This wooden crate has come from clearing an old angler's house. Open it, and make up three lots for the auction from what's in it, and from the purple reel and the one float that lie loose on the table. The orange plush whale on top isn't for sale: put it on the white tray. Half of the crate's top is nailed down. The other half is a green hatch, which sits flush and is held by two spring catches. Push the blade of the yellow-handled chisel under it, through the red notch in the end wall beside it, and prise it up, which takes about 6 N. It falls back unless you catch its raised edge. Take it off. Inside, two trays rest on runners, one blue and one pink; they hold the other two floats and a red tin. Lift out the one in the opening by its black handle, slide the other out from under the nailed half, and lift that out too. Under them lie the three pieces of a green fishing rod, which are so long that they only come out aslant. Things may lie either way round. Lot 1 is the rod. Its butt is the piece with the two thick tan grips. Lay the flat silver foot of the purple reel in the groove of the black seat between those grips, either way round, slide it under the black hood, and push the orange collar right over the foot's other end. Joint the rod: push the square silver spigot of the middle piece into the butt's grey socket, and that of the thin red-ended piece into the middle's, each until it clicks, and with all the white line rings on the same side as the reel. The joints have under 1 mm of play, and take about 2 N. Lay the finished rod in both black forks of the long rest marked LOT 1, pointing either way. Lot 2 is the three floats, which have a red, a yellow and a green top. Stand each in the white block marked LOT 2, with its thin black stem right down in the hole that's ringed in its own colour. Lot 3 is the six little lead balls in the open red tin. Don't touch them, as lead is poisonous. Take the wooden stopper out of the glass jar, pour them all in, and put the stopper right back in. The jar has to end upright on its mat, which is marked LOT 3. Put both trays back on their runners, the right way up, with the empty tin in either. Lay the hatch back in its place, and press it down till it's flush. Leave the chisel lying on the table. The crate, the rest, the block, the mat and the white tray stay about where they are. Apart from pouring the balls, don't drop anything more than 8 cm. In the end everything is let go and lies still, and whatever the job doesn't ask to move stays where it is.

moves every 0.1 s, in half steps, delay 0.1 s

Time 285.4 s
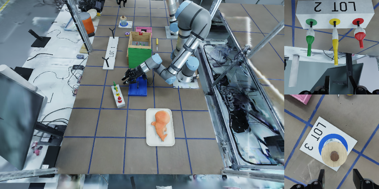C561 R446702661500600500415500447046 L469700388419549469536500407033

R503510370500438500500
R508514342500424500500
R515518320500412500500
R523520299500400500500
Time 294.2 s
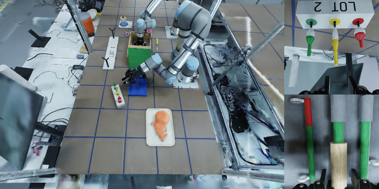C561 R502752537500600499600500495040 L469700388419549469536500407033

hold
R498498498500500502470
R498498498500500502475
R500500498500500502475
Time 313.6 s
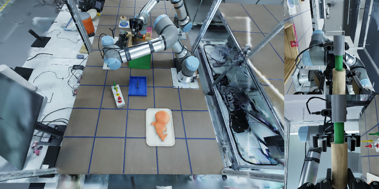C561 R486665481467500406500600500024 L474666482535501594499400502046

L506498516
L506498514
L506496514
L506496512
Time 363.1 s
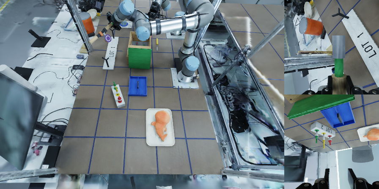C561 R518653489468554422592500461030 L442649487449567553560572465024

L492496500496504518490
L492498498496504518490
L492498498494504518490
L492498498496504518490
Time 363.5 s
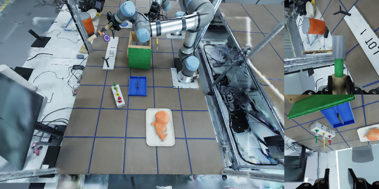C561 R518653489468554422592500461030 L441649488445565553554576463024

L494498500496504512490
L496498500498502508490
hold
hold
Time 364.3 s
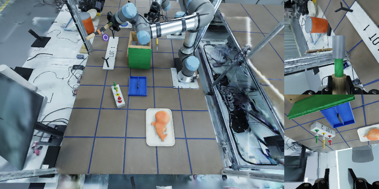C561 R518653489468554422592500461030 L440648488442562553548578461024

R482532508512500498500
R462568519524500495500
R443612534540500491500
R429654554554496489500
R424690574568492482500
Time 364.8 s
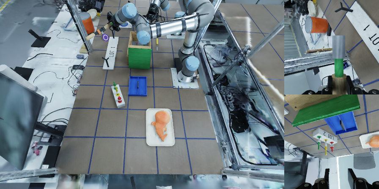C561 R514660491469561427592501461030 L440648488442562553548578461024

R431716598577486478500
R443728620585478472500
R463676599567480476500
R479672611567474472500
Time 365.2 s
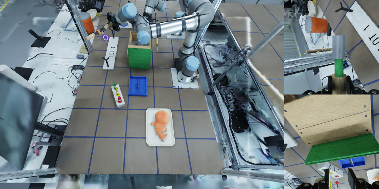C561 R505685501477583448594505467030 L440649488442562553548578461024

R495664622567470468500
R508662634569464462500
R518652642567460458500
R526630635559460458500
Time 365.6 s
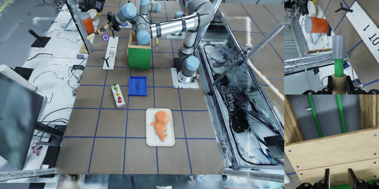C561 R504705515494596472598500479030 L440649488442562553548578461024

R527600617549464463500
R524570589535472471500
R516544560523480479500
R509524534514488488500
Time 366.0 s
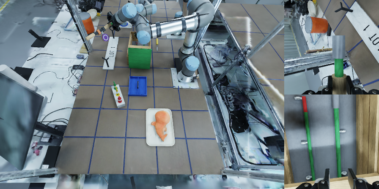C561 R506718530511599494599488493030 L440648488442562553548578461024

R504512518506494494500
R502506508
R500504504
hold
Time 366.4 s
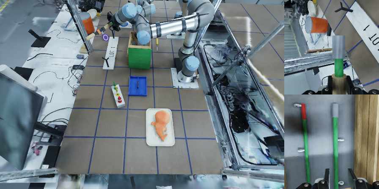C561 R507720533515599499599485496030 L440648487442562553548578461024

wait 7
R502510500
R506522500
R508534502
R510542502
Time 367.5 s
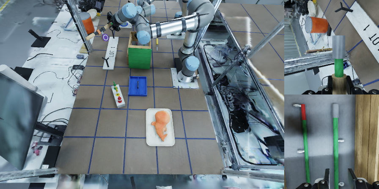C561 R507722533515599499599485496030 L440648487442562553548578461024

R510546502
R510548502
R508538500
R508540500
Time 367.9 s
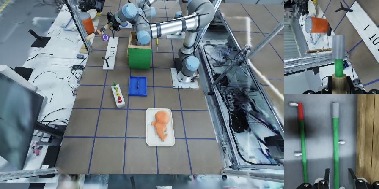C561 R508727533515599499599485496030 L440648487442562553548578461024

R508540500
R508544498
R510546498
R510548498
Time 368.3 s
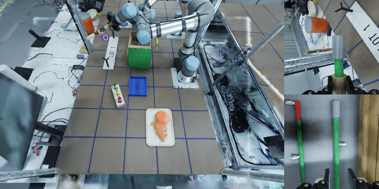C561 R509732533515599499599485496030 L440648487442562553548578461024

R510546498
R510544498
R508542498
R506534498
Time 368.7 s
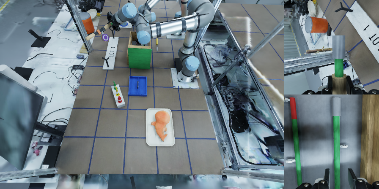C561 R510738533515599499599485496030 L440648487442562553548578461024

R506532498
R506528498
R506528498
R506526498
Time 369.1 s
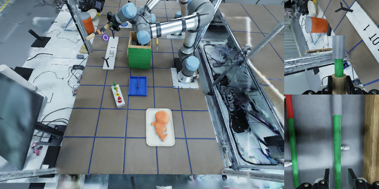C561 R511742533515599499599485496030 L440648487442562553548578461024

R506524498
R504522498
R504520498
R504518498
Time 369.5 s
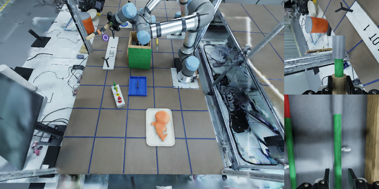C561 R511745533515599499599485496030 L440648487442562553548578461024

R504516498
R504514498
R504512498
R504512498
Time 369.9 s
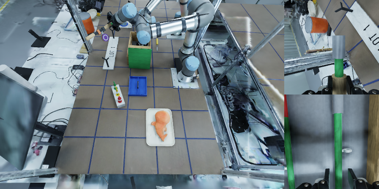C561 R512747533515599499599485496030 L440648487442562553548578461024

R504510498
R504510500
R502510500
R502510498
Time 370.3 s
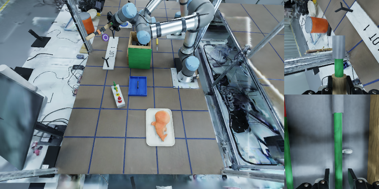C561 R512748533515599499599485496030 L440648487442562553548578461024

R502508498
R502508498
R502508498
R502508498
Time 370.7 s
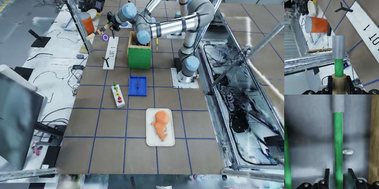C561 R512749533515599499599485496030 L440648487442562553548578461024

R504508498
R504508498
R504508498
R502506498
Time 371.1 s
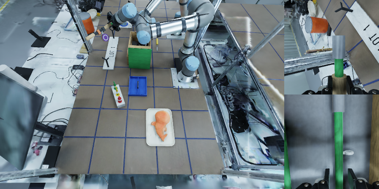C561 R512750533515599499599485496030 L440648487442562553548578461024

R502504498
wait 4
R502502500
hold
hold
R500504500
hold
hold
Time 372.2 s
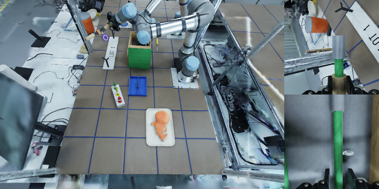C561 R513751533515599499599485496030 L440648487442562553548578461024

R500504500
hold
R500504500
R500500500
hold
R500498500
R502496500
R502494502
R502492502
R500490502
R500490500
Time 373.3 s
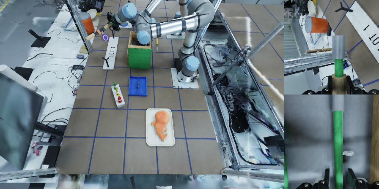C561 R513751533515599499599485496030 L440648487442562553548578461024

R498492500
R498492500
R496494500
R496494500
R496494500
